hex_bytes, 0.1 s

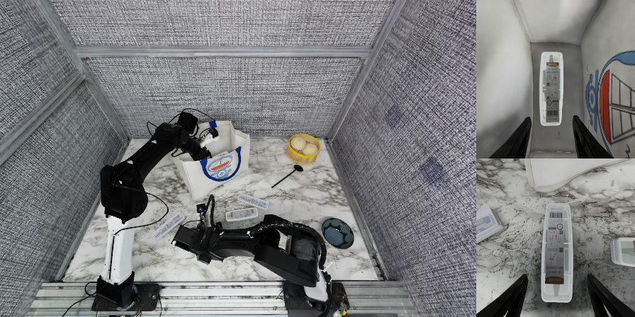R -123 767 272, -13 79 60, 98 0 22, 74. L -138 657 559, 43 86 29, 58 -2 -81, 51. Camera 795, 0 77 64, 100 0 0

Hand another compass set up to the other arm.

7BB8168407F57E47FB38C800800800800800800729
